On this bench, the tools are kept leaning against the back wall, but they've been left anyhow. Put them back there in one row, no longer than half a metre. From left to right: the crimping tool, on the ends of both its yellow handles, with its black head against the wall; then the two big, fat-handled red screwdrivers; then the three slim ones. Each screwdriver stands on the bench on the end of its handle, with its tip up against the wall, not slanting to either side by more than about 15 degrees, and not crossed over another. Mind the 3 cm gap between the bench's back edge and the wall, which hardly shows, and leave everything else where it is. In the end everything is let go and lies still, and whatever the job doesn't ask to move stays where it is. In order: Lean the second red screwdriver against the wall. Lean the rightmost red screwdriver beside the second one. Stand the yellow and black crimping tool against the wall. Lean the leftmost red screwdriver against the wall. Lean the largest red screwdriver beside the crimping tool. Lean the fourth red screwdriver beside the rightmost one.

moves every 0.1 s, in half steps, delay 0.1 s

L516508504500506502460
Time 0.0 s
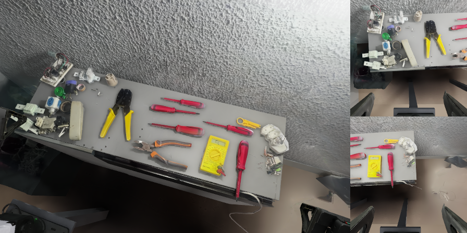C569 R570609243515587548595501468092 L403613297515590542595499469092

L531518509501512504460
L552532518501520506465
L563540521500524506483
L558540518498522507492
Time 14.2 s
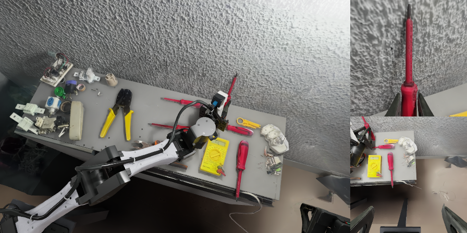C569 R570609243515587548595501468092 L543670332560512579580487442021

L500494500
L500496500
L500496500
L500496500
L500496500
L500496500502500500534
L500496500502500500534
L502496500502502500525
L503496497
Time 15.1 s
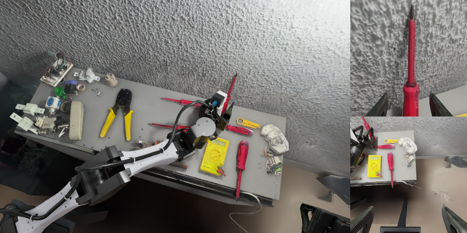C569 R570609243515587548595501468092 L543670332558512580581487443054

L505496497
L505498497
L494496483
L484492471
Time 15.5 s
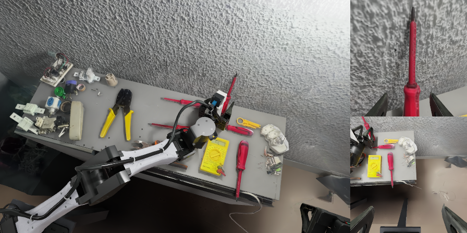C569 R570609243515587548595501468092 L543669333558511581581486443054

L474484463498508507500
L474448463500514506500
L481412480504526507500
L488404493505536511500
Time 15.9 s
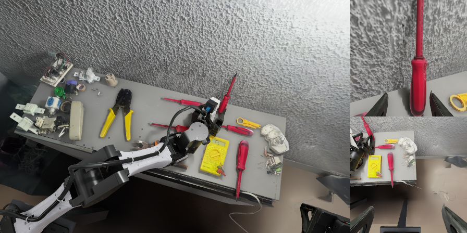C569 R570609243515587548595501468092 L537674328560518578580490441054

L481426505504542517500
L475452506503546522500
L470474497504550524500
L472480488504554524500
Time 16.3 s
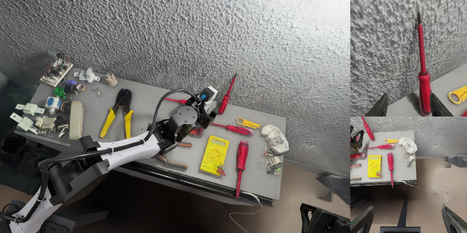C569 R570609243515587548595501468092 L531667332570524568570498429054

L469480483506554523481
L467474484507554521481
L463472483507556521491
L460474481507556521500
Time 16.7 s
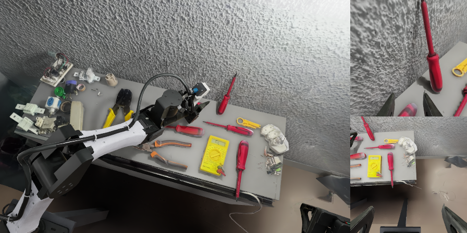C569 R570609243515587548595501468092 L524670334578537550552506415036

L458476482509556518500
L460476481510556516500
L465472482512556516500
L470460489515556511500
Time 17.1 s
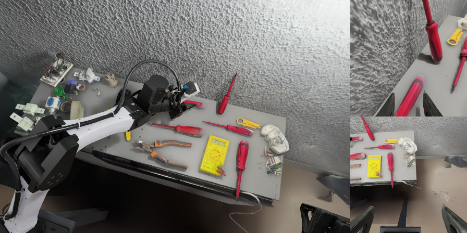C569 R570609243515587548595501468092 L513676334580552530530509405036

L492440494518544499500
L495446497516542500500
L492464492512542505500
L493470498511538503500
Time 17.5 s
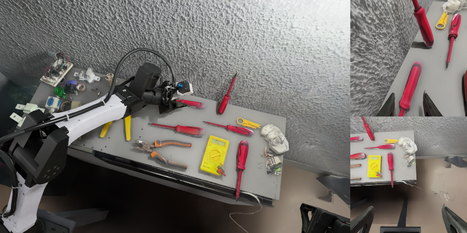C569 R570609243515587548595501468092 L508674334580558515510512401036

L492488502511536503500
L491510498506532507500
L495516495506532507500
L497510497505530505500
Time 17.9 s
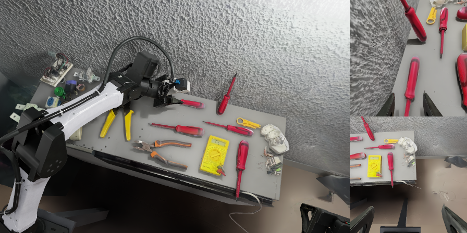C569 R570609243515587548595501468092 L505672335578563505495514401036

L501506498507528502500
L504508499506526500500
L505510497504522501500
L507508494501516498500
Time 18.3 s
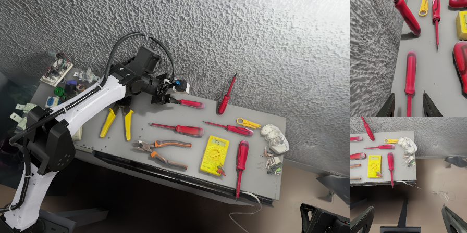C569 R570609243515587548595501468092 L504674336574567497483515403036

L507504494501510496500
L507500494499508496500
L507500494499506496500
L506500492497504497500
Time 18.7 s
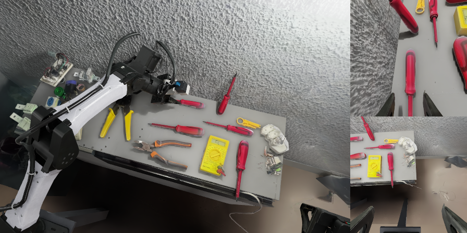C569 R570609243515587548595501468092 L504674336574567496479517404036

L504502493
L503504495
L501504496
hold
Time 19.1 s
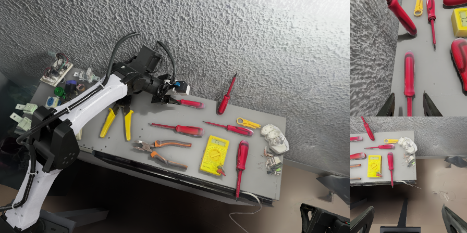C569 R570609243515587548595501468092 L504674335575566494478517404036

hold
hold
L508512500506500499500
L515526500510500498500
L509532494
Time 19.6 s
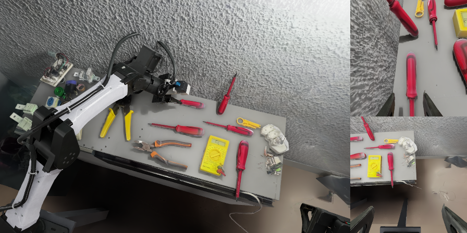C569 R570609243515587548595501468092 L505674337577564496478520405036

L503538489
L510536491501500504500
L512540491
L511548487500500506500
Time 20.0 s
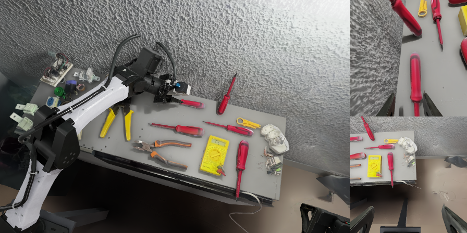C569 R570609243515587548595501468092 L506676338578563498478523405036

L509542485500498506500
L509538487500498506500
L507538488496498507500
L508538490496498507500
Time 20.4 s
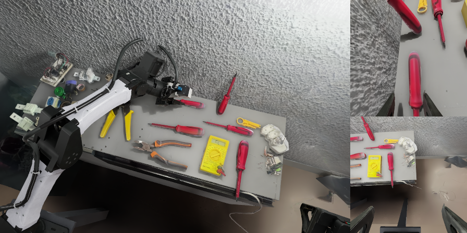C569 R570609243515587548595501468092 L508680338578563498478525406036

L508532492498498507500
L509518494
L511504495
L510500498
